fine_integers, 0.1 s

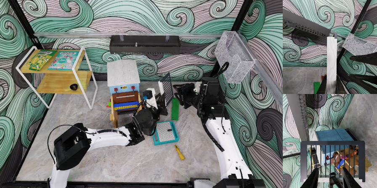R 377 -221 323, 76 50 -40, -33 -23 -91, 39. L 365 -159 304, 90 -42 15, -44 -81 38, 14. Camera -124 -68 885, 65 1 -76, 1 -100 0
37717,-22136,32345,-18073,9575,-6422,3920,36452,-15872,30352,17252,-364,18417,1373

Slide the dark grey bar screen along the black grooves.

37257,-22220,31652,-18237,9635,-6134,3870,36451,-15872,30353,17258,-382,18432,0
